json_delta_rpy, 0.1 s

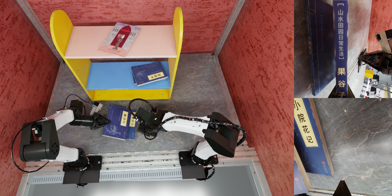R 143 -25 64, 10 32 -94, -32 -89 -33, 0. L 198 169 82, 5 -89 -45, -1 -45 89, 10. Camera -125 -50 919, 49 0 -87, -4 -100 -2

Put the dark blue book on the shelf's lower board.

{"right": {"position": {"x": -0.3, "y": -0.6, "z": -0.4}}, "left": {"position": {"x": -0.4, "y": 0.0, "z": -0.4}, "grip": 0.00}}
